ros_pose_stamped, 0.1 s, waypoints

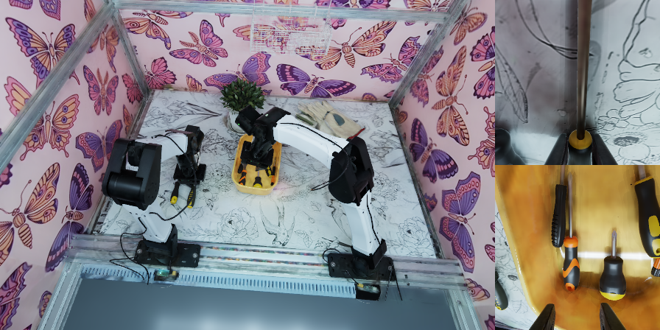R 291 56 98, 1 22 -97, -10 -97 -22, 36. L 248 262 17, -7 -2 -100, 0 -100 2, 18. Camera -198 48 854, 55 2 -84, 6 -100 1
right_pose: {position: {x: 0.2907, y: 0.0564, z: 0.0984}, orientation: {x: -0.992, y: 0.049, z: 0.000, w: 0.113}}
right_gripper: {position: 0.0357}
left_pose: {position: {x: 0.2482, y: 0.2624, z: 0.0167}, orientation: {x: 0.999, y: -0.001, z: -0.034, w: 0.009}}
left_gripper: {position: 0.0183}

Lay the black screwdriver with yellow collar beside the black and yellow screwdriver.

right_pose: {position: {x: 0.2917, y: 0.0636, z: 0.0887}, orientation: {x: -0.992, y: 0.051, z: -0.002, w: 0.116}}
right_gripper: {position: 0.0367}
left_pose: {position: {x: 0.2514, y: 0.2675, z: 0.0193}, orientation: {x: 1.000, y: 0.000, z: -0.022, w: 0.002}}
left_gripper: {position: 0.0000}
